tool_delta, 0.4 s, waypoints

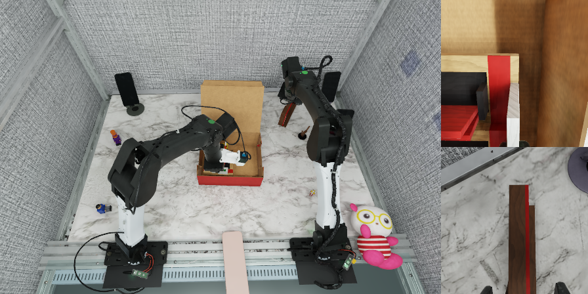R 304 737 735, 27 82 50, 88 0 -47, 40. L -14 776 414, 12 99 -2, -4 -2 -100, 6. Camera 856, 0 84 55, 100 0 0

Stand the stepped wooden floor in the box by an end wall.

R500500500500500500501 L499495521502501500494
